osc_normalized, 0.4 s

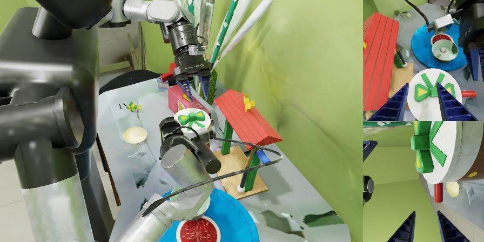R 237 31 245, -1 94 -35, 3 -35 -94, 35. L 356 82 306, 10 -81 -58, -99 -13 0, 45. Camera 169 -611 851, 14 73 -67, 98 -19 0

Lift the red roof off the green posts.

[0.000, 0.000, 0.000, 0.000, 0.000, 0.000, 0.31, 0.434, -0.088, 0.106, 0.013, -0.008, 0.045, 0.14]
